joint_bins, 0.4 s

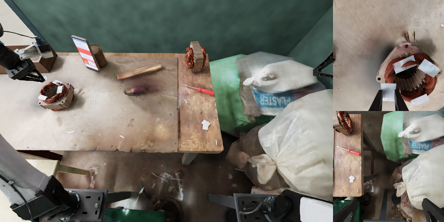R joints -12 77 98 -84 -5 -10, 276 -353 303, 47 0 -88, -1 -100 -1, 94. L joints 28 128 120 -79 10 75, 407 494 112, 13 -12 -98, -74 -68 -1, 19. Camera 53 6 543, 46 2 -89, 2 -100 -1

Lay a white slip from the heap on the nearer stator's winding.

128 128 128 128 128 128 255 128 128 119 137 128 127 46
